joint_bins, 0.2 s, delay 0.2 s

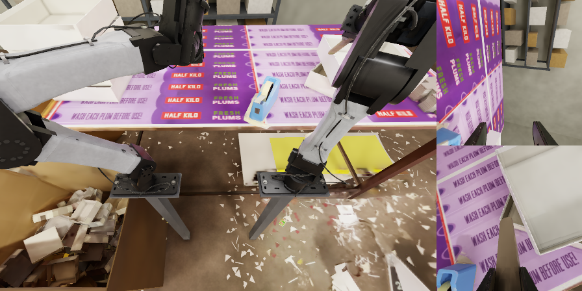R joints -30 88 90 -50 -10 2, 371 -411 272, 65 -18 -74, -41 -90 -15, 24. L joints -47 62 55 -16 -44 -106, 308 72 311, 96 0 -27, 27 0 96, 44. Camera -243 0 552, 58 0 -81, 0 -100 -1

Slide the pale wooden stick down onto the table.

133 129 97 159 127 116 0 128 128 128 128 128 128 124
